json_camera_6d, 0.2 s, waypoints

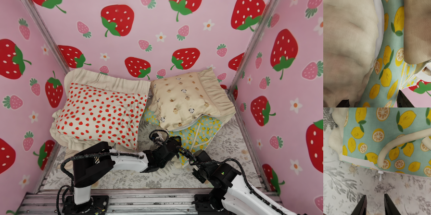R 186 295 794, -7 18 98, 67 -72 18, 26. L 79 184 850, 47 -31 83, 38 -78 -50, 56. Camera 876, 0 -63 -78
{"right": {"position": [0.186, 0.295, 0.794], "rotation": [-0.735, -0.674, 0.076, 0.675, -0.716, 0.180], "gripper": 0.026}, "left": {"position": [0.079, 0.184, 0.850], "rotation": [-0.796, -0.553, 0.245, 0.384, -0.775, -0.502], "gripper": 0.056}}

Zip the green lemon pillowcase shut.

{"right": {"position": [0.184, 0.291, 0.815], "rotation": [-0.702, -0.710, 0.063, 0.711, -0.691, 0.128], "gripper": 0.027}, "left": {"position": [0.084, 0.191, 0.846], "rotation": [-0.799, -0.503, 0.330, 0.323, -0.822, -0.470], "gripper": 0.052}}
